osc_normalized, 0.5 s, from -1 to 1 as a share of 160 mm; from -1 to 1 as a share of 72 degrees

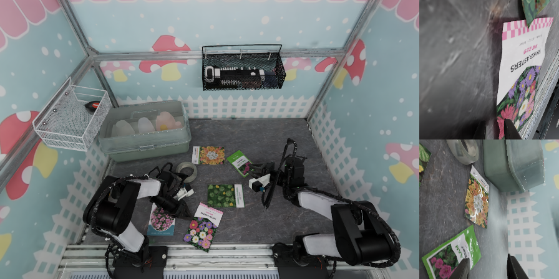R 314 -144 130, 53 78 -33, 47 4 88, 33. L 145 131 17, -30 -69 -66, -27 -60 76, 16. Camera -119 43 881, 63 0 -78, 0 -100 0

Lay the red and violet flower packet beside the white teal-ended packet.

[0.000, 0.000, 0.000, 0.000, 0.000, 0.000, 0.31, -0.035, -0.085, 0.008, -0.005, 0.000, -0.001, 0.68]
